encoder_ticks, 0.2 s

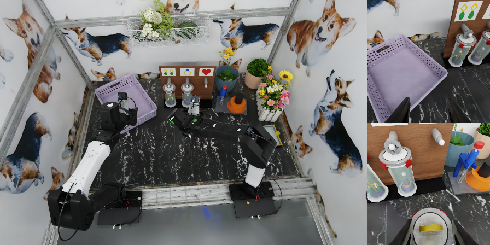R joints 50 100 70 -26 54 51, 359 -75 167, 84 -25 -48, -28 -96 1, 48. L joints -12 61 48 -15 1 1, 349 225 242, 86 -20 -47, -23 -97 0, 46. Camera -197 1 977, 52 -1 -85, -6 -100 -2
2619,3180,2842,1747,2667,2627,48,1909,2743,2589,1882,2059,2058,46

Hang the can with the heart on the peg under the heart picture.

2610,3187,2824,1782,2646,2611,48,1909,2743,2589,1882,2059,2058,47
